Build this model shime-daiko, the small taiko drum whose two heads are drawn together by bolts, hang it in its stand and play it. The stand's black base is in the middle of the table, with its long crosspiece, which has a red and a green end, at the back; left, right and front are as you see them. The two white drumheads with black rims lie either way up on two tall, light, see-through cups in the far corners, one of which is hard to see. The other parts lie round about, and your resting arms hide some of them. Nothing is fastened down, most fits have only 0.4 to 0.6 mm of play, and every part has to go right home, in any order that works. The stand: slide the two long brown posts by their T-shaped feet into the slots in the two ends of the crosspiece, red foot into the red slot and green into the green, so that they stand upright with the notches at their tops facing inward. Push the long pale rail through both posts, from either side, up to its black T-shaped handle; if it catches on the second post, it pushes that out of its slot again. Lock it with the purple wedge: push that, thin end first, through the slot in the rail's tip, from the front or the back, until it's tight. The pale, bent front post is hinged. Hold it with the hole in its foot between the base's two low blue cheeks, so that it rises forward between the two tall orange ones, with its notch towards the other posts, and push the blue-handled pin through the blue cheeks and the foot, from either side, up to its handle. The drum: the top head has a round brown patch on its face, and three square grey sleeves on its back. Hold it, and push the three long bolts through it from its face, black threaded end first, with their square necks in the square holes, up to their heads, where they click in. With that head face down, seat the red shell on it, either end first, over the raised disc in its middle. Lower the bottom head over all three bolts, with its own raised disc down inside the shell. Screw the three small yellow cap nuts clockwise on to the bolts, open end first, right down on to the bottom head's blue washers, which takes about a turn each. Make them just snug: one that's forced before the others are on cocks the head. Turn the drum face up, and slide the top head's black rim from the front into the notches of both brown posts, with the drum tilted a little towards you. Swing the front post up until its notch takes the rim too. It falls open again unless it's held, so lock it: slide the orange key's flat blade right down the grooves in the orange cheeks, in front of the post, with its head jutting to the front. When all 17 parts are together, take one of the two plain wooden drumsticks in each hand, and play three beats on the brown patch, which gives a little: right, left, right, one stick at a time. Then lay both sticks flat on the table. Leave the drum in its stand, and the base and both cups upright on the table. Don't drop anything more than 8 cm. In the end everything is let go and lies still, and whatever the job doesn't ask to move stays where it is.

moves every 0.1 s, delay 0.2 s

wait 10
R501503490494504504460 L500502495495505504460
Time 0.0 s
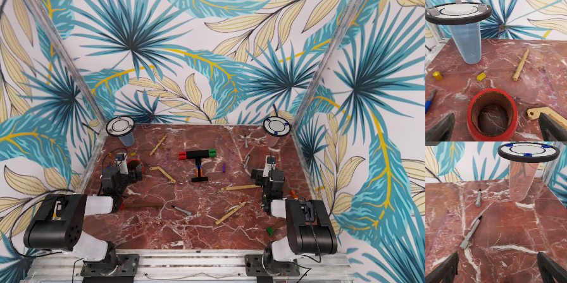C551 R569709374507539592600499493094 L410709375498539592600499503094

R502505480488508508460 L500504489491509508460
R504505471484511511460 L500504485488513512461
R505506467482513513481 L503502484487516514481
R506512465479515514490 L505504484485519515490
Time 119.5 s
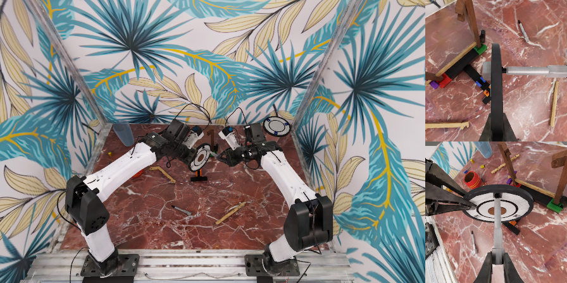C551 R512677365428564527561540568014 L488680369544582538575490435009

R500502500 L504498497498502497491
R500502500 L504498497498502497491
R500502500 L504498497498502497491
R500502500 L504498497498502497491
L504498498498502497491
L504498498499502497491
L504498498499502497491
L504497499499502497491
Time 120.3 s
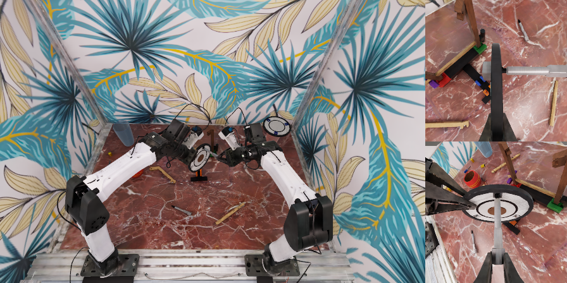C551 R512677365428564527561540568014 L488681369544582537575489435009

L504497499500502497491
L504498499
hold
R502499499 L494499508503496502491
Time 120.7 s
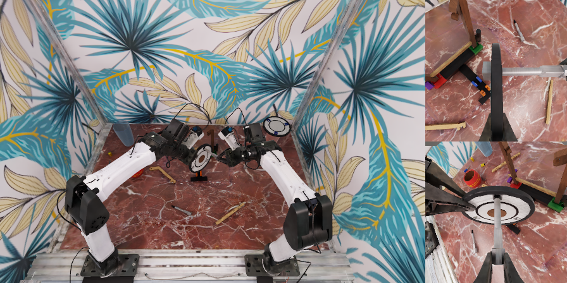C551 R512678365428565526561540568014 L489680367548581533572485433009

R502499498 L491500510503495503491
R502500498 L491500510503495503491
R497499502498501499490 L491500510503495503491
R492498506496501499490 L491500510503495503491
R488498510494501499490 L493500508503496503491
R485499511493501499490 L494501504501497502491
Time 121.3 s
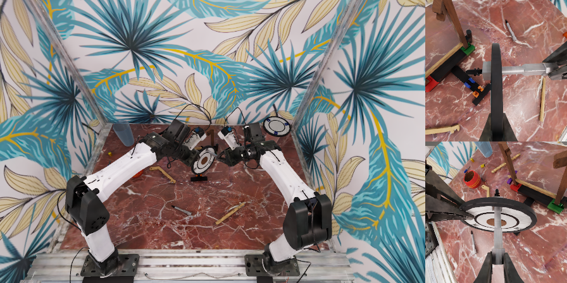C551 R511678366428565526561540568014 L491680366550581532571484431009

R485499510493501499490 L496501501
R486499509493501499490 L498501500
R489500507495500500490 L499501498
R491500505497499501490 L499501498
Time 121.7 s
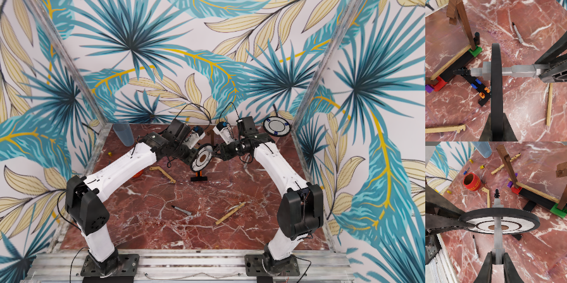C551 R507677370429567523562543566014 L490680368547581536573487433009

R492501503 L500501498
R492500504499498502490 L500501498
R492501504499497502490 L500501498
R492501504500497503490 L500501498
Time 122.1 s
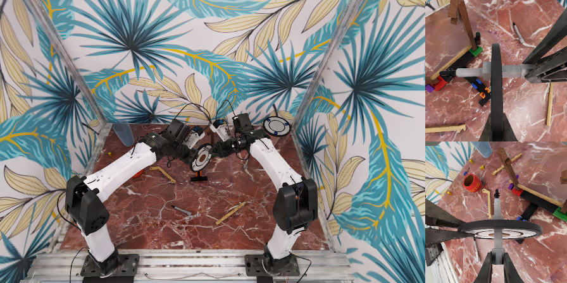C551 R504677373429567522562544565014 L489680368547581536573487433009

R492501503500496503490 L500501498
R493501503501496503490 L501500497
R492500505501496503490 L502500497
R492500505502496503490 L502500497
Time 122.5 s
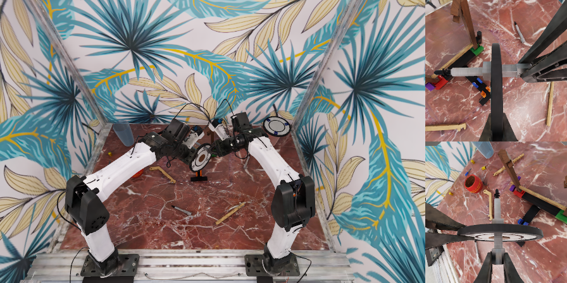C551 R503678374428566520560545566014 L489680369546581536574487434009

R492500505502496503490 L503499497
R491500505502496503490 L504499496
R491500506502499502490 L505499496
R491499506502501502490 L506499496
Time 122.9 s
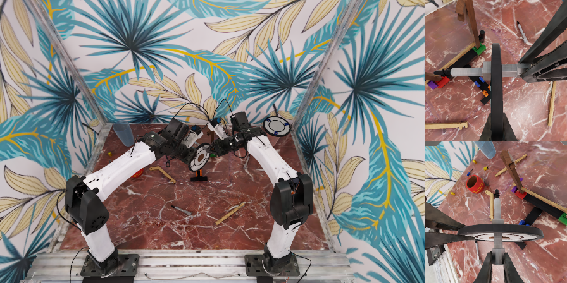C551 R501678375427565519558546567014 L488680369545581536575487435009

R491499507503503502490 L506498496500503498491
R490499508503505502490 L506498496500503498491
R490499508502505500490 L507498496500503498491
R491498508502504499490 L508498496500503498491
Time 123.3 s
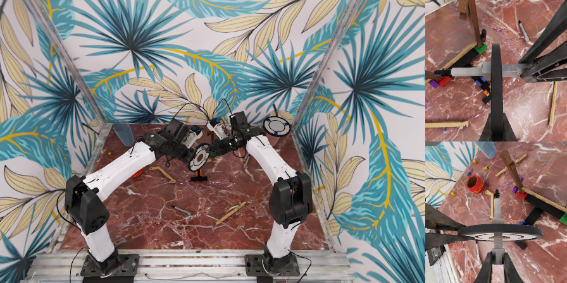C551 R501678375427565518558547566014 L487681369544582537576488436009

R493497509501504497490 L510497496500504497491
R493497510501503497490 L511496496501504497491
R494497510501500498490 L511496496501504497491
R495497511503498500490 L511496496501504497491
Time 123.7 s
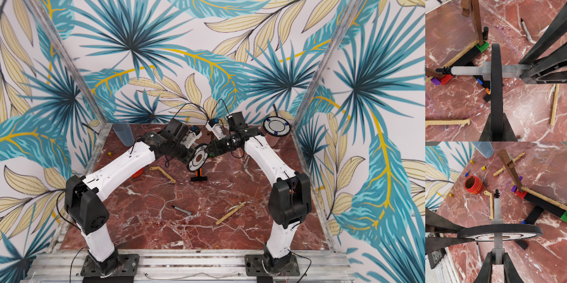C551 R500679375429568519562547563014 L486681369543583537576489436009

R495498511503496501490 L510496496501504497491
R495498511504495502490 L511496496501504497491
R495498511505495504490 L511496496501504497491
R495499510506496506490 L511496496501504497491
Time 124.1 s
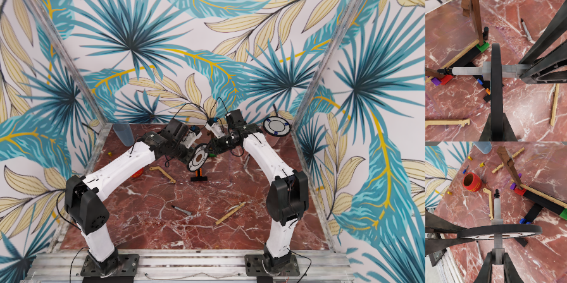C551 R499678375431570516562547563014 L486681369543583537577489437009

R495499510507497507490 L511496496501505497491
R494499510508497508490 L510497495501505497491
R493499509507500505490 L510497495500505497491
R493497508505503502490 L511496496501505496491
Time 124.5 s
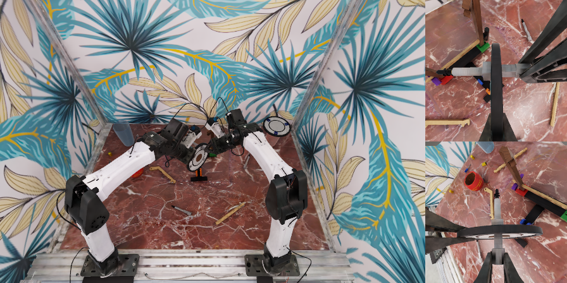C551 R499679375429569515559548565014 L486681370542583537577489437009

R494496508505504501490 L512495496501505496491
R494496509505503501490 L512496496501505496491
R495497509505503501490 L512496496501505496491
R495497509505502501490 L512496496501505496491
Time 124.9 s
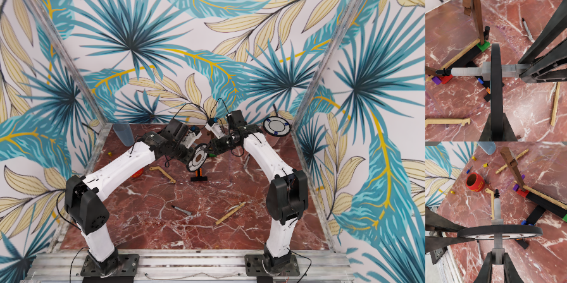C551 R499679375428568515559548565014 L486681369542583537577489437009

R495496509505502501490 L512495496501505496491
R495497509505502501490 L512496496501505496491
R495497509505502501490 L512495496501505496491
R495496509505502501490 L512496496501505496491
R500496505505504500490 L512495496501505496492
R505495502504505500490 L512495496501505496491
R505495502504505499490 L512495496501505496492
R504496504505504502490 L511496497501504496492
R501496506507502504490 L508496498501503497491
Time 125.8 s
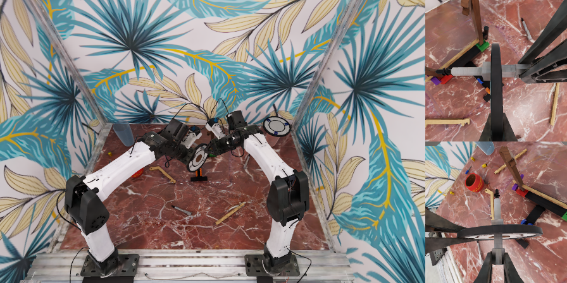C551 R500679375429568517561548564014 L486681369543583536576489436009

R499497506508501506490 L507497498501503497491
R498497508509500508490 L506497499501502498491
R494498509507502506490 L505497500
R491497509505503503490 L504498500
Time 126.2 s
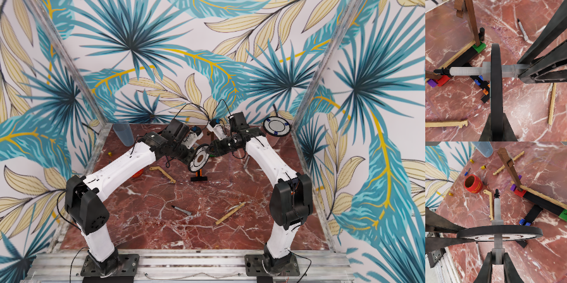C551 R501679374428567520561547564014 L487681368544582536575488435009

R490497511503505501490 L504498500
R488497512503506500490 L504498500
R489497512502504498490 L504497500
R491497513501502497490 L505497500
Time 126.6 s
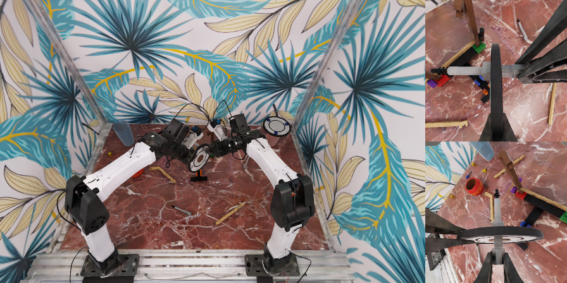C551 R500679374427565521561547564014 L487681369544582536575488435009

R492497512500500497490 L505497499
R492498511500498498490 L505498498
R493499510502497500490 L505498497
R493500510503496503490 L505499497
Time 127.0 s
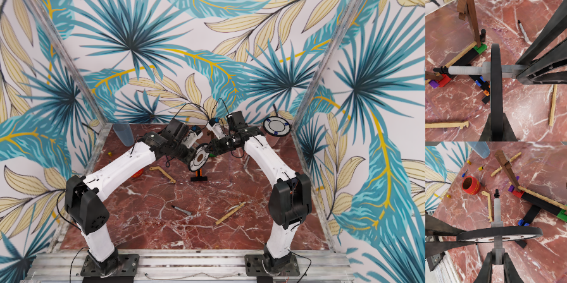C551 R500678375431569520564546562014 L487680369544582537575488435009

R493501510504496505490 L505499497
R493501510505494507490 L505499497
R491501509506496508490 L505499497
R490501509506498508490 L505499497
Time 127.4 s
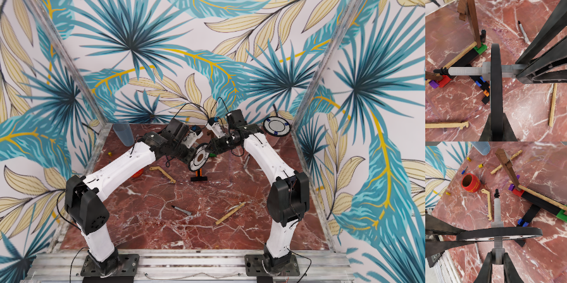C551 R500678375431570518563545563014 L487680369544582537575488436009

R490501508507500508490 L504499496
R490500509508502508490 L505498497
R491498509505503504490 L506498497500502498491
R493497507502503500490 L505498498
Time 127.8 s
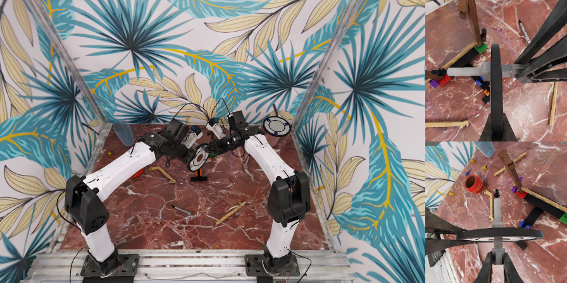C551 R500679376427566519560547565014 L487681369544582536576488436009

R493497508 L505497498
R493497508 L505498498
R492499507 L504498497
R492499507 L503499497
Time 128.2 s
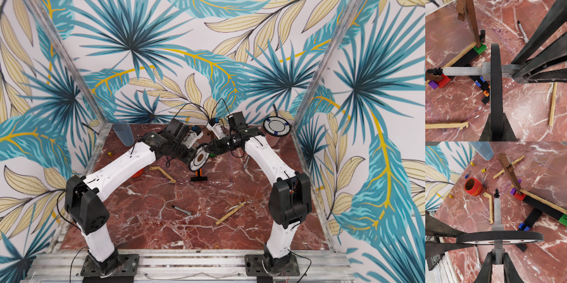C551 R500678376428566521561546564014 L487680369545582537575488435009

R492499507 L503499497
R492499507 L503499497
R492499507 L504499497
R492499507 L503499497
R492499507503499500490 L503499497
R492499507504498500490 L503499497
R491499507505498500490 L503499497
R491500507506497500490 L503499497
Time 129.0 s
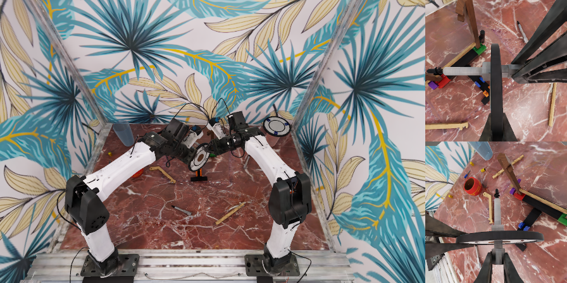C551 R500678376428567521561546564014 L488680369545581537575488435009

R491500507506497500490 L503499497
R491500507506497500490 L503499497
R491500506505498500490 L501500498
R492500506505498500490 L498500500
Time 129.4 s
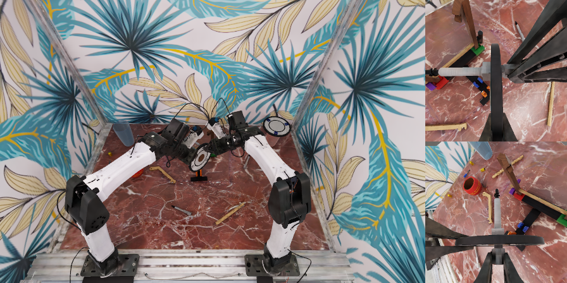C551 R500678376429567521561545565014 L489680369546581536574487434009

R493500505504498501490 L497500501
R493499505504498501490 L498500501
R493499505504498501490 L498500501
R493499505504498501490 L498500501
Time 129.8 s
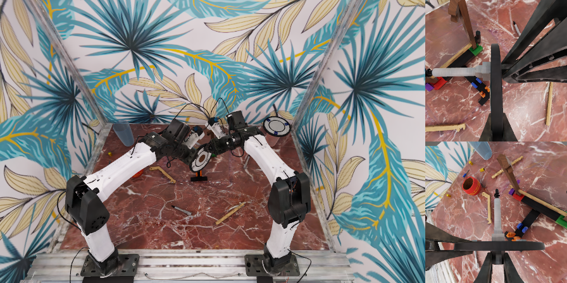C551 R499678376429567521561544566014 L489680368547581535574487434009

R493499505504498501490 L498500501
R493499505504498501490 L498500501
R498498502500501501516 L498500501
R503498499497503500516 L498500501
R503498499497503500514 L498500501
R505498501498503500500 L495501502
R513496495498503500500 L495501502
R521494489499503500500 L495501502
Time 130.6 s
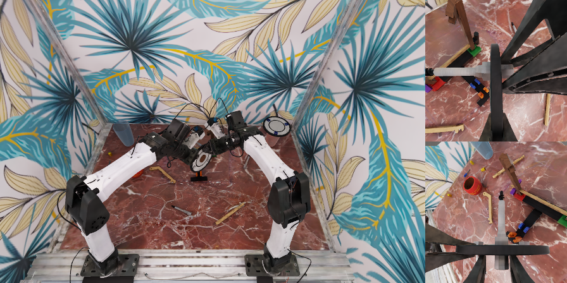C551 R499678376429567520561545565029 L490680368548581535573486433009

R529491483499503500500 L495501502
R534489477 L494501502
R536497484500508498508 L489502506501496503491
R535510490500514495508 L485503509501494504491
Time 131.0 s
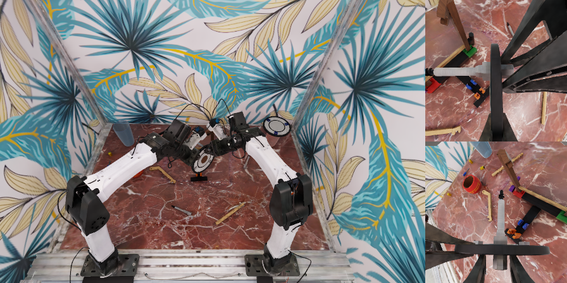C551 R502678374429568521562545564029 L492679366551580533570484431009

R535522497501520493500 L484503509501494505491
R536527506502525491500 L485504509501494505491
R538525512504527490500 L487503507501495504491
R538521516506529490500 L491503504500496503491
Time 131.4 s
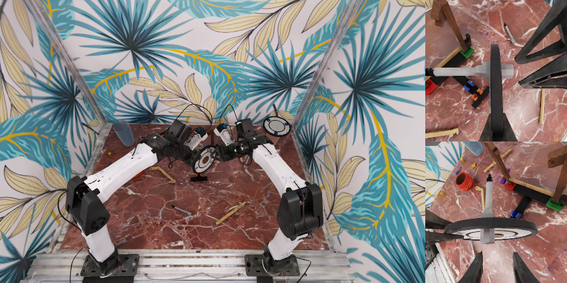C551 R509682370434570527569542559036 L492679366551580533570484431009

R539520517507529490500 L495502500
R541520516507530490500 L498502498
R541520516508530490500 L499501497
R541519516508530490500 L500500498
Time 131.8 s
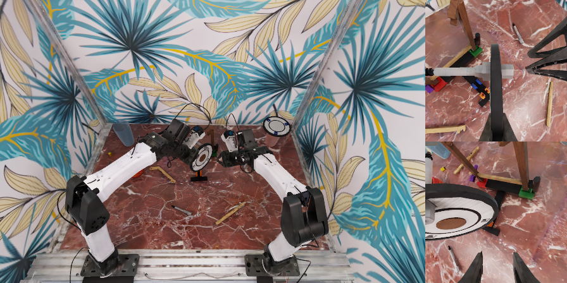C551 R517693373449575542584533543036 L490680368547581536573487433009

R541518515508530490500
R541517516509531490500
R542519515509531490500
R542521514508531490500
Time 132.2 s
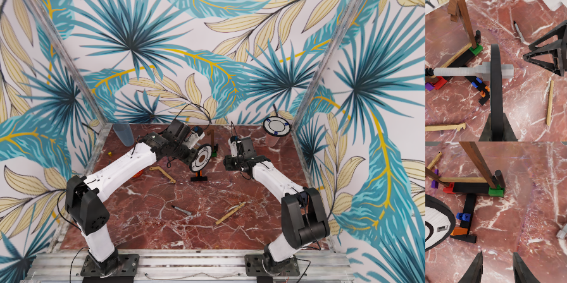C551 R525702376468578555595522523036 L489680368546581535574487434009

R543524514507531490500
R544527513506531489500
R543526510506530490500
R540521508506528490500
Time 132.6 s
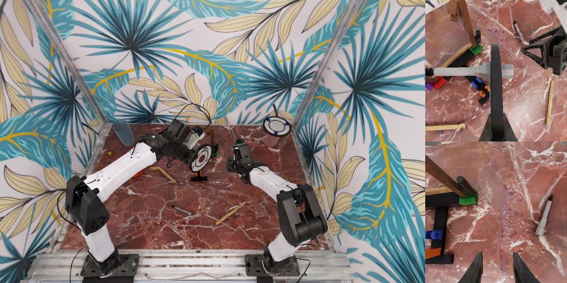C551 R533709379489576564599513502036 L489680368546581535574487434009

R537516506506525492500
R530508504505519494500
R529507502505517494500
R527507500504515494500
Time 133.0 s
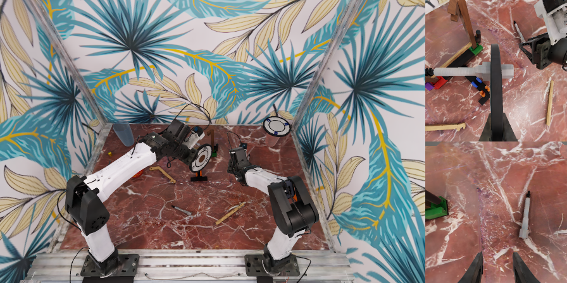C551 R539717382507574567598506483036 L489680368546581535574487434009

R527510499503515494500
R525511497501514494500
R525509496501514495500
R524508496502513495500
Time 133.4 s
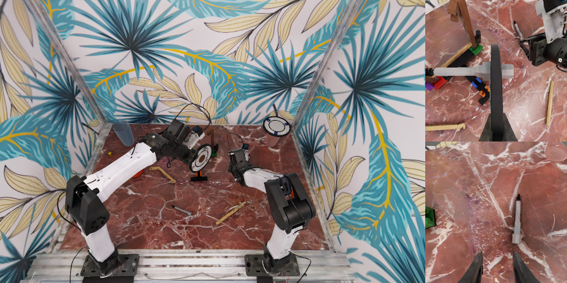C551 R542719384515571568597504475036 L489680368546581535574487434009

R524506497502513495500
R522506497502512495500
R521504495501510495500
R519502495501508496500
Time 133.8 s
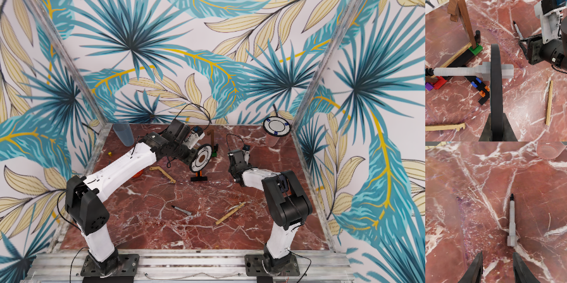C551 R544721384520570568595502469036 L489680368546581535574487434009

R518500495501507496500
R518500495500507496500
R518501494500507496500
R516501494500506497500
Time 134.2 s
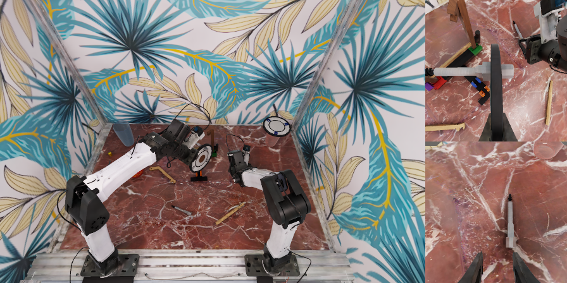C551 R545722385522570568594502467036 L489680368547581535574487434009

R512501494499505498500
R508499497500503499500
R504497500
R502497500
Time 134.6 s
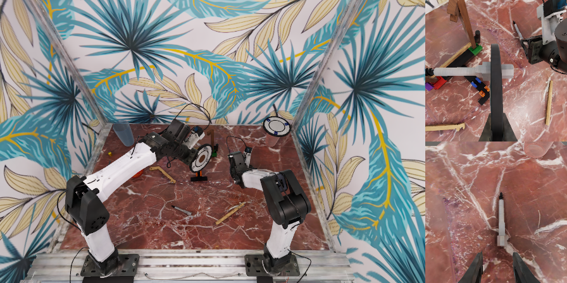C551 R548723383527569567593499463036 L489680368547581535574487434009

R500498500
R500498500
R499497500
R499497500
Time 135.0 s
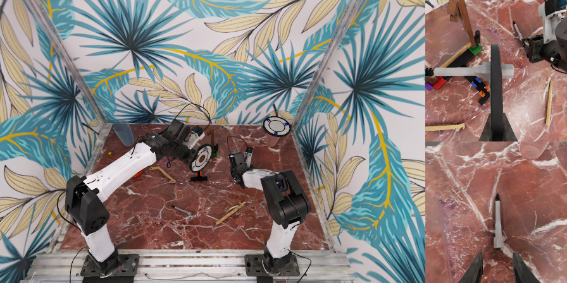C551 R549723383529569566592499462036 L489680368547581535574487434009

R499498500
hold
hold
hold
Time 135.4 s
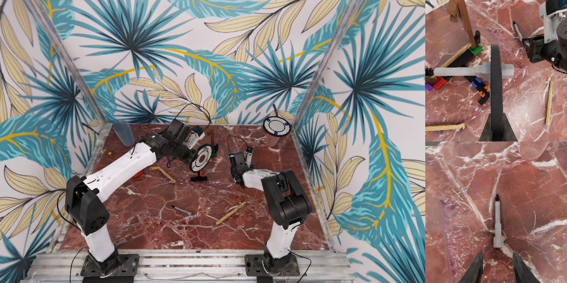C551 R549722383528569567592499462036 L489680368547581535574487434009

R501507503
R503513506
R504517508
R503520507499500500500
R500522505
R498519505
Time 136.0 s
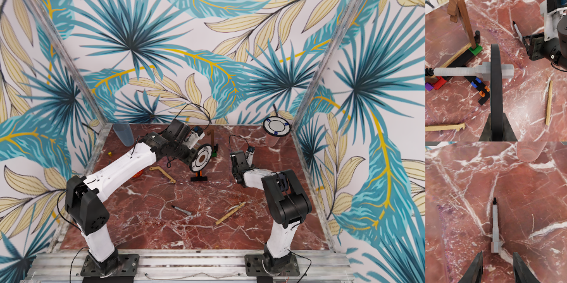C551 R550723384530568567592500460036 L489680368547581535574487434009

R498518506
R498517507
R498518507
R497517507
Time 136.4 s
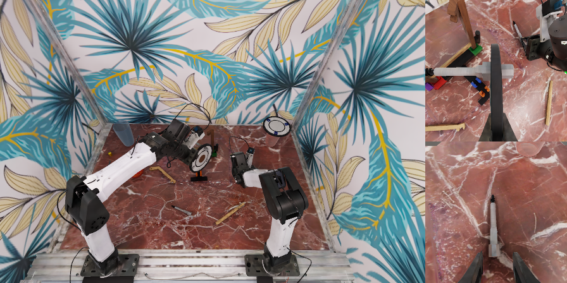C551 R551726385530569566591499459036 L489680368547581535574487434009

R497513506
R496510505
R496508505
R495508504
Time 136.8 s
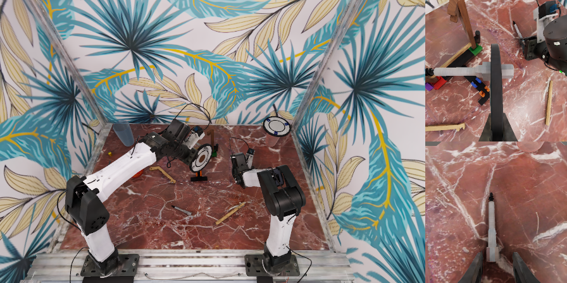C551 R552729386531569566591499459036 L489680368547581535574487434009

R496509504
R496509503
R496507503
R497503503
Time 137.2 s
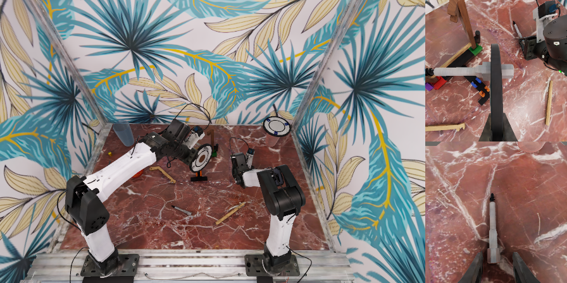C551 R551730386530569566591499459036 L489680368547581535574487434009

R498500503
R499498503
R499499502
R500499502
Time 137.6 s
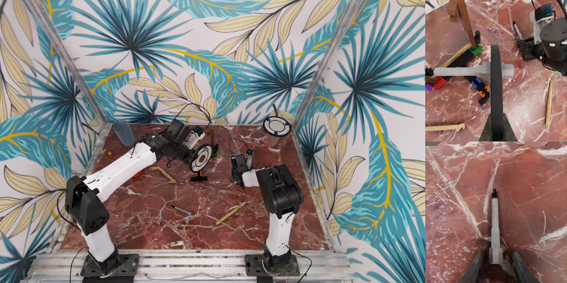C551 R551731386529569566592499461036 L489680368547581535574487434009

hold
hold
hold
hold
